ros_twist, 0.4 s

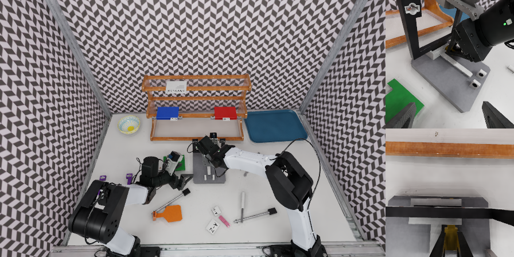R 397 -17 40, 55 -1 -83, 0 -100 1, 15. L 317 112 72, 49 -77 -41, -77 -61 21, 84. Camera -104 64 875, 64 1 -77, -1 -100 -2

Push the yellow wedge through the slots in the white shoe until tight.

right_twist: {linear: {x: -0.012, y: 0.002, z: 0.010}, angular: {x: 0.00, y: 0.03, z: 0.02}}
right_gripper: {position: 0.038}
left_twist: {linear: {x: -0.024, y: 0.007, z: 0.000}, angular: {x: 0.44, y: 0.15, z: -0.14}}
left_gripper: {position: 0.072}
